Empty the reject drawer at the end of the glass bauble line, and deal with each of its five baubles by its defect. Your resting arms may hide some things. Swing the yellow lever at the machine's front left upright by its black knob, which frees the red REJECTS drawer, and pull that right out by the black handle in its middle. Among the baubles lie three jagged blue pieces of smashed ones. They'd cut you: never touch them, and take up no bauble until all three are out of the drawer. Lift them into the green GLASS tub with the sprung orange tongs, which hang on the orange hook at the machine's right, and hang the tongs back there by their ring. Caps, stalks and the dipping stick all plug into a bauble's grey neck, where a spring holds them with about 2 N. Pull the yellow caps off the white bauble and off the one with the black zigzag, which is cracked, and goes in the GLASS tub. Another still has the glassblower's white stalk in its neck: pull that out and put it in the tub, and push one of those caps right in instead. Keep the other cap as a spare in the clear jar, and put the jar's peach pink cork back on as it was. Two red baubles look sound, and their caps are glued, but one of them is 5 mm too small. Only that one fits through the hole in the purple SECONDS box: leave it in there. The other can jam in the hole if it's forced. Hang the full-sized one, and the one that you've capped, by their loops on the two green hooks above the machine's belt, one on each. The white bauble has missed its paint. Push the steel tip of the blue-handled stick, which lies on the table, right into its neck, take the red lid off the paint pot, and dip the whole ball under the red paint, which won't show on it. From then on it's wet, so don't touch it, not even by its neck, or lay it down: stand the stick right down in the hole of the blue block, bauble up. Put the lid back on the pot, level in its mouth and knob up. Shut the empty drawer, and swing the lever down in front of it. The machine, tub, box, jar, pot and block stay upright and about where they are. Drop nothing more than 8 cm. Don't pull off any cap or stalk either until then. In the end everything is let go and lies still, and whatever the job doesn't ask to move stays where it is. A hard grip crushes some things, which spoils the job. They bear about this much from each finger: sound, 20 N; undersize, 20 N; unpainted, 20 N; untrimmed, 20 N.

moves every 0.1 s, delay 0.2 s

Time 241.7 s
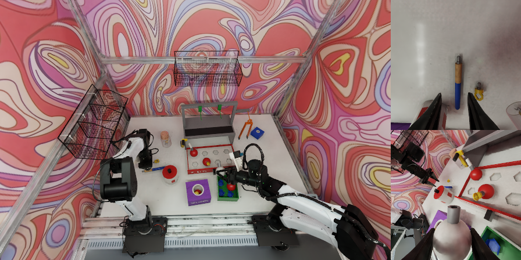C550 R528688335418537544556566549050 L432708354494600499480500598039

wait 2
L500508501
L499515503
L498523504
L498524507
L497520509503500500500
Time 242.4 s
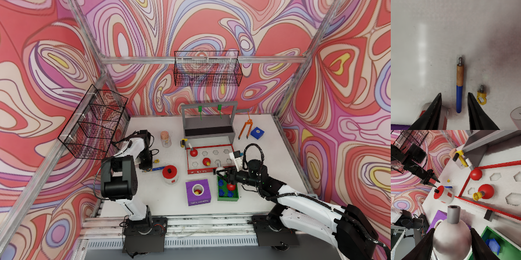C550 R528688335418537544556566549050 L432713353494600496480503598039

L497515511504500500500
L497512510504500500500
L498511508504500500500
L498509506503501500500
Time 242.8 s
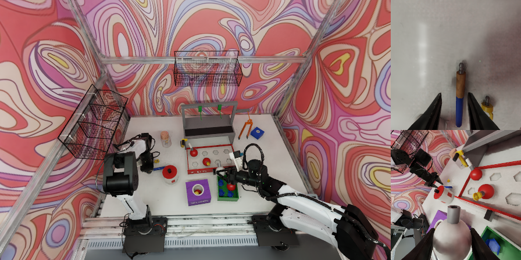C550 R528688335418537544556566549050 L432718354494600496480503598039

L498509505
L498509506
L498510505
L498507504
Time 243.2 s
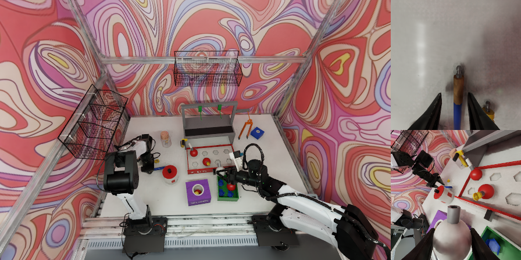C550 R528688335418537544556566549050 L432721355494600497480502598039

L498504504
L498501504
L498501504
L498501505
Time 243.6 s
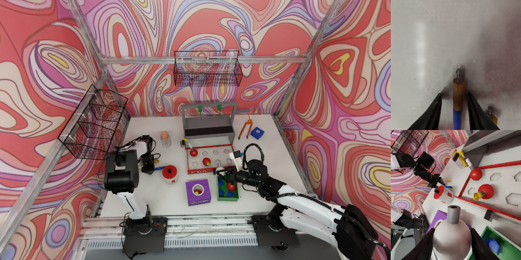C550 R528688335418537544556566549050 L432723354494600496480502598039

L498501504
L498501505
L498501505
L498501504
L498501504
L498501504
L498501504
L498501504
L498501504
L498501504502500500492
L498501504502500500492
L498501503502500500484
L500501501501500499484
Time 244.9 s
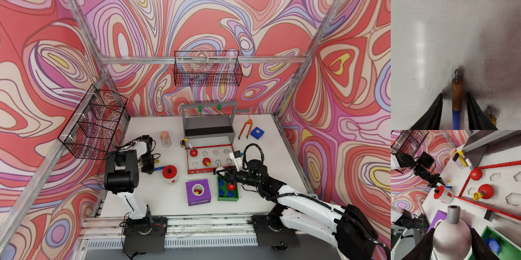C550 R528688335418537544556566549050 L431723355494600498480501598032

L500500499500500499484
L501500498499500499488
L501500498499500499493
L501500498499500500494
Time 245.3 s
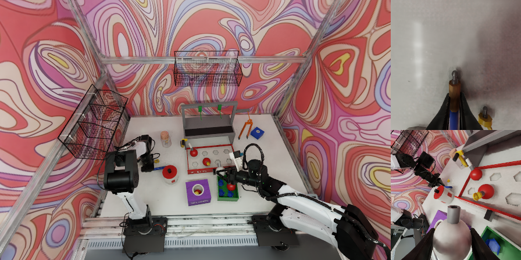C550 R528688335418537544556566549050 L431723356494600499480499598013

L501500498499500500494
L501500498499500500494
L501489498
L501477498
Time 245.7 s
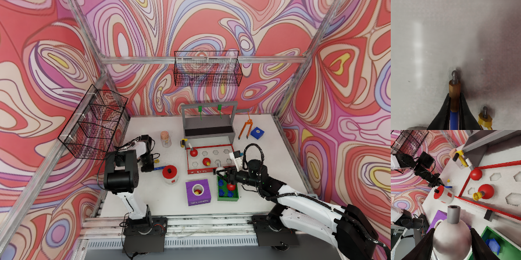C550 R528688335418537544556566549050 L431723356494600499480500598013

L501467498
L501457503
L501463505503500500490
L501474503
L501485500
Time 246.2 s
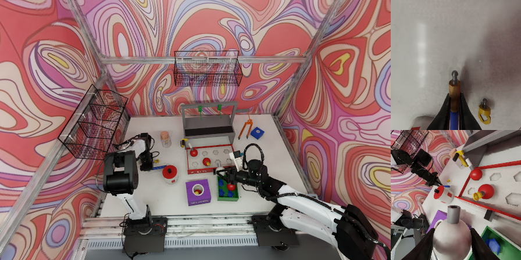C550 R528688335418537544556566549050 L431716356494600497480501598013

L501488501
L501488504
L501489506504500500490
L501491506504500500490
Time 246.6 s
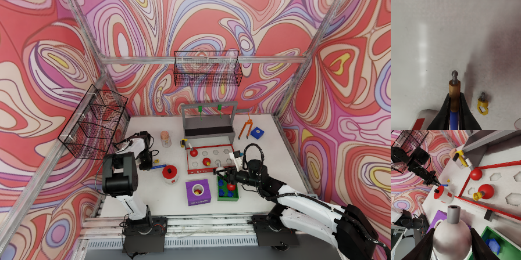C550 R528688335418537544556566549050 L431714354494600495480503598013

L501495503
L501499502
hold
hold
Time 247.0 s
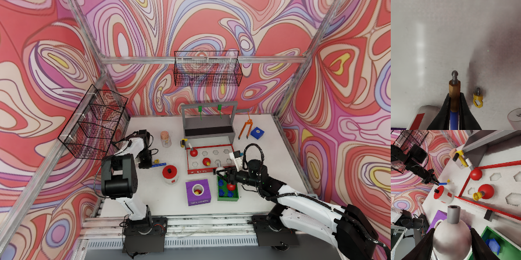C550 R528688335418537544556566549050 L431712355494600498480500598013

R496498500500501497500 L503499505502504499490
R492495501501502493500 L505497509505507498490
R484490502503504487500 L508494516510513498490
R479487502505506482500 L510491523514518497490
R479489504506508478500 L513490526517522497490
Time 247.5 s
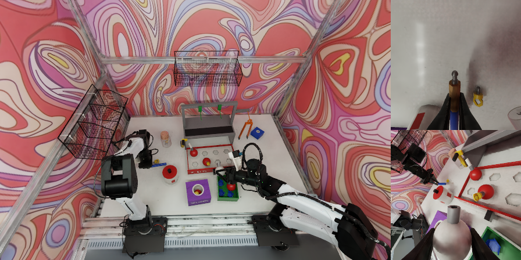C550 R525685335420540544559564549050 L431711357495600501484498599013

R483492507506510475500 L515492526517524497490
R486496508506512473500 L516494525516525498490
R488497508506512472500 L517493526517526498490
R489496507506511472500 L517492526518526499490
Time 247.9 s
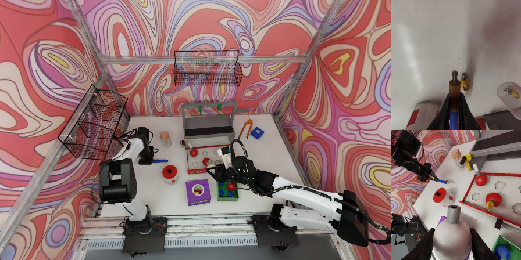C550 R514678336430551550572548550050 L434707364500598518503482598013

R490496507506511471500 L516490526518526499490
R491495506506511471500 L517487526519526500490
R491495504506511471500 L517486527520526501490
R493496504506511471500 L518485525520525502490
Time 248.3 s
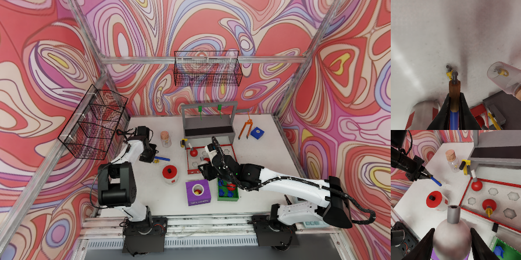C550 R505673337447562558584527547050 L438703370507595531525468591013

R495496503506511471500 L518483524521525503490
R500498503505510475500 L517482524522525504490
R506501501505509478500 L517481524522525504490
R513504501503507484500 L518479524523525505490
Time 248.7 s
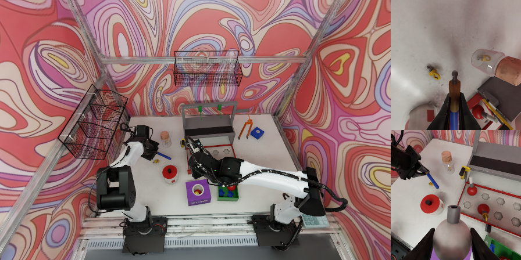C550 R496668339466568565590505543050 L442699375513589544545455577013

R514505500502506488500 L518478524523525506490
R513506500502504492500 L519477522524524506490
R509505500502503494500 L519475522524524507490
R506505499502502495500 L519474520525524507490
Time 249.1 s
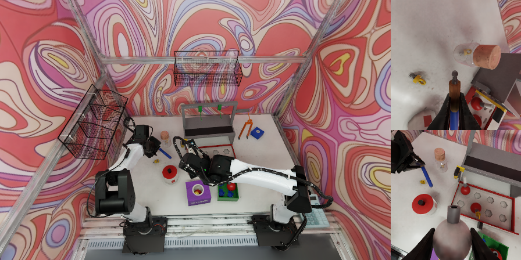C550 R498668339475570567592495539050 L446694379520582554560446560013

R506505499501502496500 L519473520525524508490
R504505499501502497500 L519473518526523509490
R503504500 L519472518526523509490
R501503500 L519471516527522509490
